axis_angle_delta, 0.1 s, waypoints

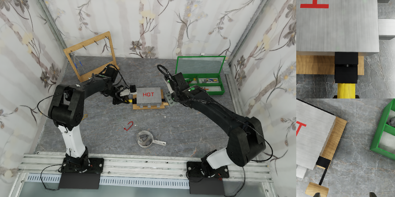R 333 -131 155, 54 11 -84, 43 -89 16, 49. L 350 115 61, 4 -57 -82, -100 -8 1, 16. Camera -149 -6 903, 53 0 -85, 3 -100 1

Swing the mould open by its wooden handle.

right position: -1.5 0.2 0.0; rotation: 0.28 0.14 -0.95 11.0; gripper: 5.0
left position: 0.1 0.0 0.1; rotation: -0.15 0.55 0.82 0.4; gripper: 0.0
